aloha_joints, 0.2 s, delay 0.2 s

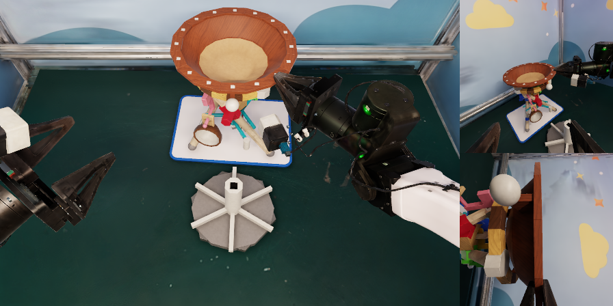R joints 19 88 51 38 -24 -90, 425 -88 284, 74 67 0, 0 0 100, 7. L joints -9 34 45 -11 31 6, 236 182 367, 77 -64 -1, -63 -77 -10, 75. Camera 4 10 703, 54 -1 -84, -1 -100 1
[-0.156, 0.596, 0.779, -0.185, 0.536, 0.098, 0.78, 0.336, 1.535, 0.890, 0.655, -0.412, -1.567, 0.07]

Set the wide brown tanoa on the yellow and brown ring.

[-0.156, 0.596, 0.779, -0.185, 0.536, 0.098, 0.78, 0.322, 1.502, 0.852, 0.660, -0.432, -1.565, 0.36]
